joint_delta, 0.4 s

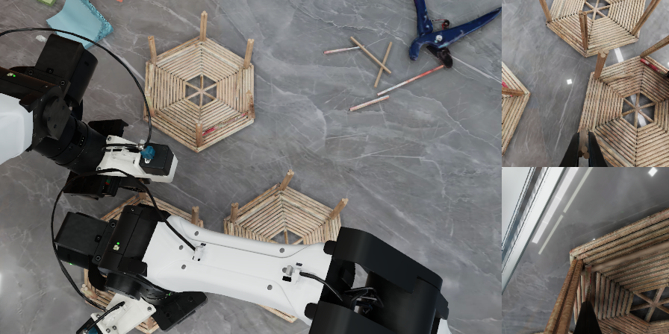R joints 70 123 93 -64 -3 -57, 126 61 30, -8 -6 -100, 80 59 -9, 0. L joints -20 102 66 -50 36 84, 274 102 80, -14 -57 -81, -96 26 -2, 10. Camera 0 2 875, 35 -6 -94, -2 -100 5

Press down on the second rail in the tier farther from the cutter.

R499455500499499499500 L500500500500500500490
